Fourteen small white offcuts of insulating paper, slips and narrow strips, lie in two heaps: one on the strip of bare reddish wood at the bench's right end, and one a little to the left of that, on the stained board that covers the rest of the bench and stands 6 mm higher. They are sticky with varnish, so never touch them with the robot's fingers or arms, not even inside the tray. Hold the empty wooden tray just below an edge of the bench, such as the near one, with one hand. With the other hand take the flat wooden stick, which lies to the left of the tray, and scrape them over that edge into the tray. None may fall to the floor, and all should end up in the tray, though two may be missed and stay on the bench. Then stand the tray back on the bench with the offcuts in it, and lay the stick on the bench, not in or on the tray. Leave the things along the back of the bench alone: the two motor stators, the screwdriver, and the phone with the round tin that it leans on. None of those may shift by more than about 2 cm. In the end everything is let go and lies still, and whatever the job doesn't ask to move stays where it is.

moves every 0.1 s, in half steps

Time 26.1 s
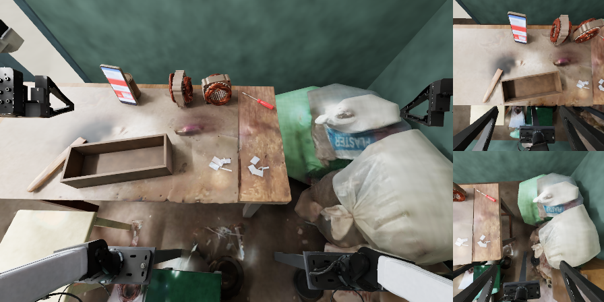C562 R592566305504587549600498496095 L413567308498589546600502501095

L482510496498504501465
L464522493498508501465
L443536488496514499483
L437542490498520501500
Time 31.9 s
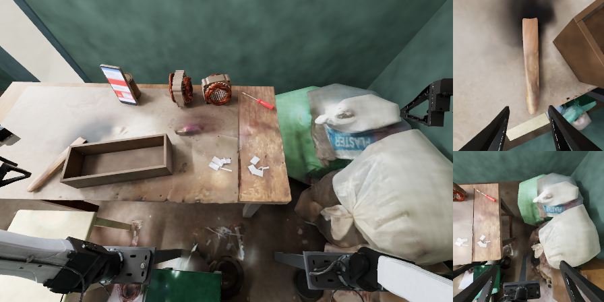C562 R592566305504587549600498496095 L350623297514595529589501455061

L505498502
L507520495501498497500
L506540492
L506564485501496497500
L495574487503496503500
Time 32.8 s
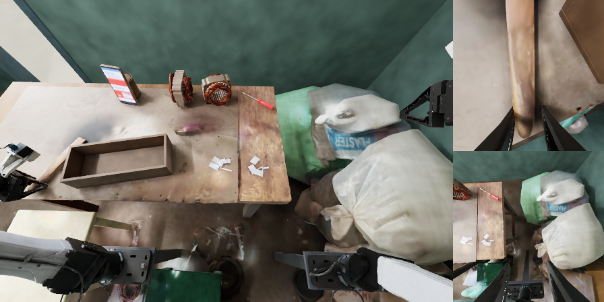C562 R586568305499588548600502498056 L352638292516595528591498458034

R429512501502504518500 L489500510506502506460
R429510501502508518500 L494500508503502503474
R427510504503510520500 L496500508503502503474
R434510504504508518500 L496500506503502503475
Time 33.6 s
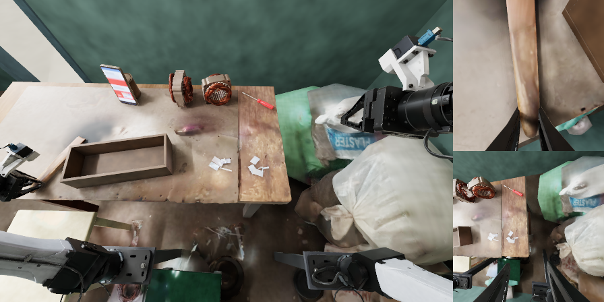C562 R562574305484587546598519499056 L352638292515594529590499457026

R429510508505510520500 L498460505
R435508508504508518500 L498454505
R439508508504510518500 L500426506
R443504511504510518500 L499400509504500505490
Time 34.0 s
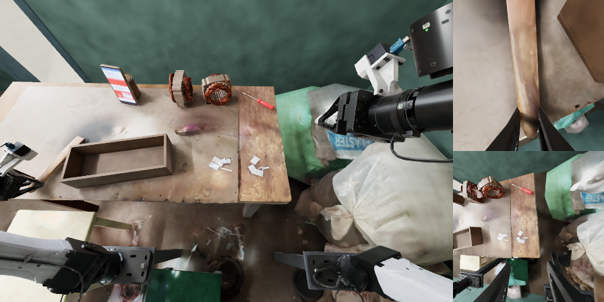C562 R551577306478586546596526498056 L352635292517594528590497457026

R434508510504508518500 L503378508504500505490
R453504510503508514500 L503396508505500507490
R451508511503508514500 L516400503503498501490
R445510513503508514500 L528404501500496494490
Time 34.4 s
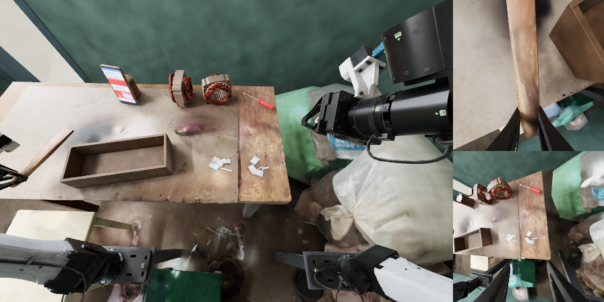C562 R543577306472583548594533497056 L352623292515594529590499457026

R432516511501504515500 L532390502499494492490
R449512511500504513500 L525404506501494496490
R450512515500506513500 L548410505501494491490
R443512513501506515500 L570416506500492487490
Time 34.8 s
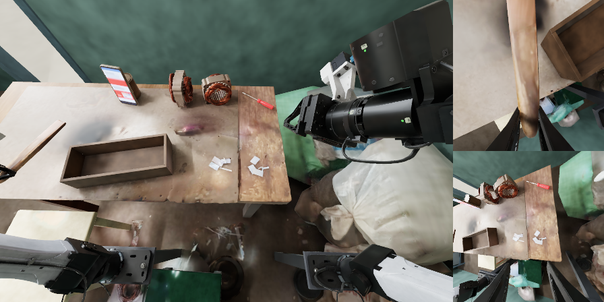C562 R534580306467582547592539496056 L355613292518594527591494459026

R429516510501504516500 L580414506499490485490
R425518511501506516500 L591420511502488487490
R426516513501506516500 L597432511502486487490
R425512515502506518500 L604450508501486485490
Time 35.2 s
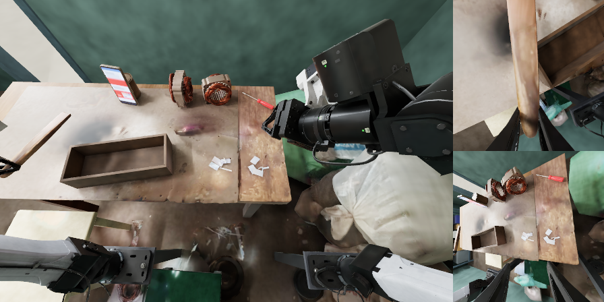C562 R523583306461580546589545496056 L367605293523594526592488462026

R448508516503506514500 L582468505499488485490
R448508514503506514500 L579474507499488485490
R443510513503506514500 L581476508501486485490
R429514510501504516500 L598476508501486485490
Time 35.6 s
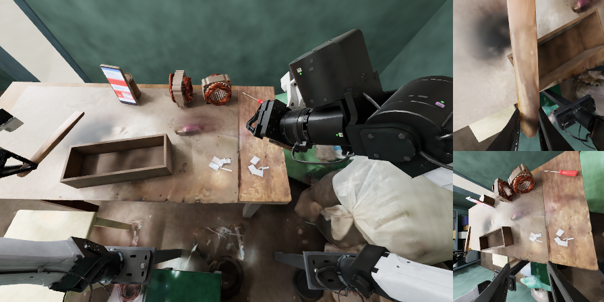C562 R514584307456577547586551496056 L379604294529593524592480466026

R446514510502504512500 L575472510502490489490
R445512513503506514500 L573474511503488490490
R441508512503506516500 L578478511502486487490
R428512512501504516500 L596482507501486485490
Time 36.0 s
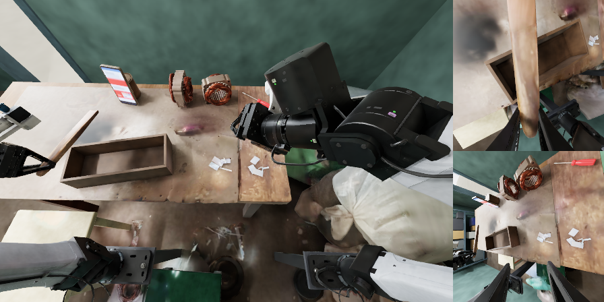C562 R506586307452574547582557495056 L391603294534591523592473470026

R444512511502504512500 L572478511505488490490
R444512511502504512500 L570478512505486490490
R440508510503504516500 L573482515504486488490
R429510510504504518500 L589484514502486487490
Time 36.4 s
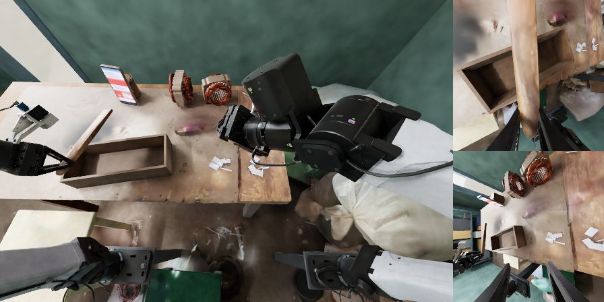C562 R497588308448571547579561495056 L403603294538590522591467474026

R446510508503504514500 L568482514505488490490
R444512509503504514500 L567480515505486490490
R440510510503504514500 L571482516504484488490
R427514510501504516500 L588486516504484486490
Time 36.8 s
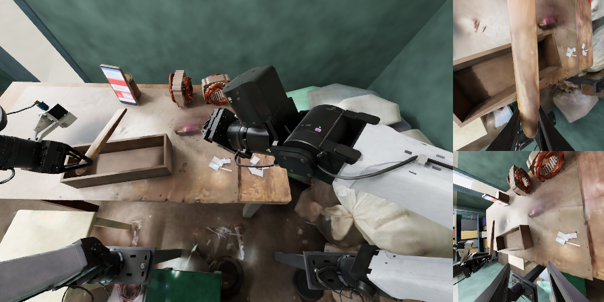C562 R489591308444568547575566494056 L414603295542588521590462478026

R444510509502504512500 L568482513506486487490
R440502510503504516500 L565482516506484487490
R434492512505504520500 L570484518506482485490
R422494512505504521500 L589486518503486484490
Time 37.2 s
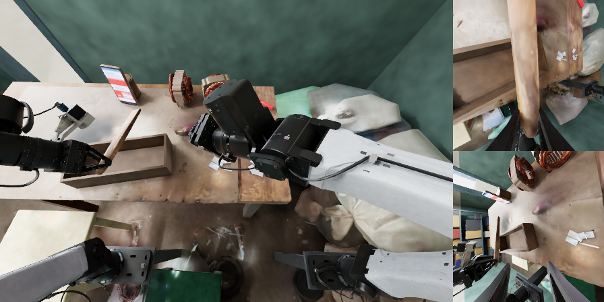C562 R481595308441566546572569493056 L426603295547586521588456483026

R438492511504504518500 L567482517506488487490
R439488513506504517500 L560480521506484487490
R439482515507504519500 L558484522506482487490
R435482514507504519500 L564486520506486487490
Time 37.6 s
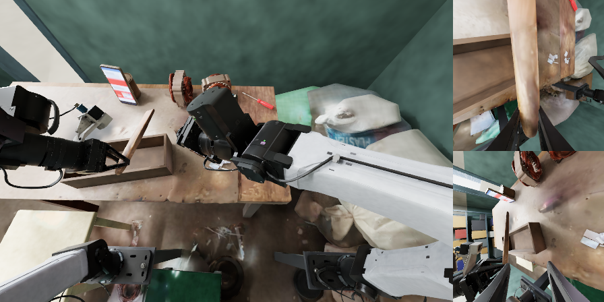C562 R473597309437563546568573492056 L437604295550584520587451488026

R440488510506502517500 L560482520508488487490
R450488509505502515500 L546480522509486489490
R459486510505502515500 L538480523509488490490
R463484509505504513500 L532480521512490492490
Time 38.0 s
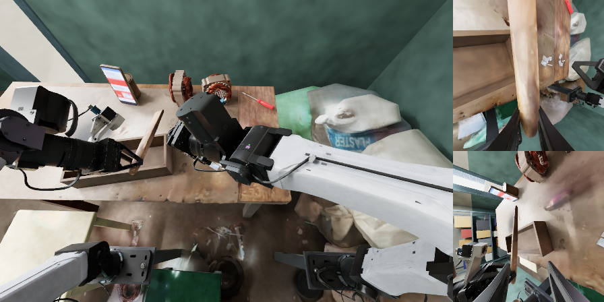C562 R467598309435560546564576492056 L444604296553583521585448492026

R465484508504502511500 L528480520512492492490
R466484505504502511500 L526480519512492492490
R468486507504502511500 L524478519512494492490
R470488506503502509500 L523480517513494494490
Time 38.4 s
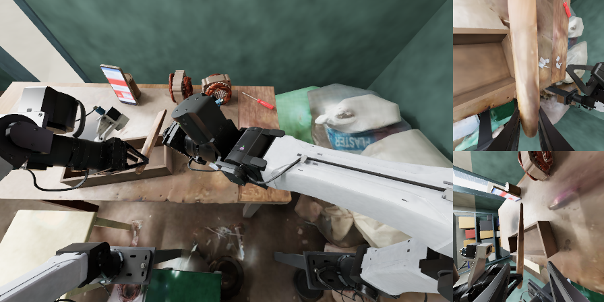C562 R465598310433558547562578491056 L447604296554581522584446495026

R470488506505502509500 L523478517513496494490
R474488505505502509500 L518478515513498495490
R478486503505502507500 L512478515513498495490
R482486504505500507500 L507480514514498497490
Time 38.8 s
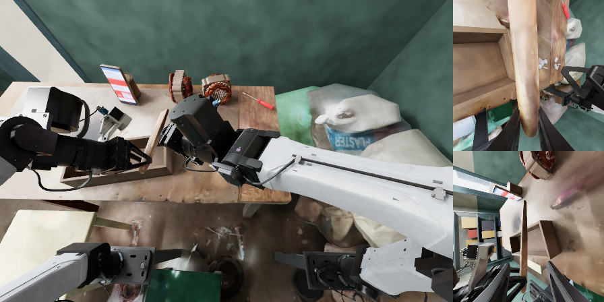C562 R463598310432557547560579492056 L449604296555581522583445497026

R485490505504500505500 L507480514514500497490
R485490505 L507480514514500497490
R487490505 L507480514514500497490
R487492505 L506480513514500497490
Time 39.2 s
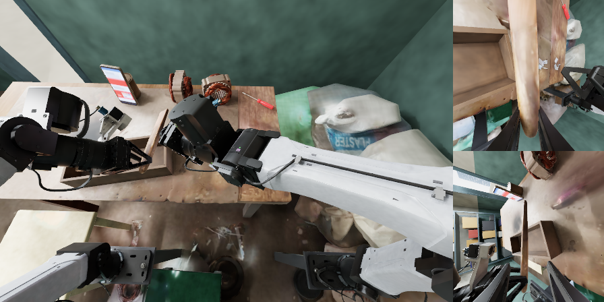C562 R463598310432556547560580492056 L449604297555581522583445497026

R486492503 L506480513514500497490
R487492505 L506480513514502497490
R486492503 L506478513514502497490
R486492503 L506478513514502497490
R487492505 L506478513514502497490
R486492503 L506480513514502497490
R486492503 L506480513515502499490
R486492503 L506480513515502499490
R487492505 L506482511512500498490
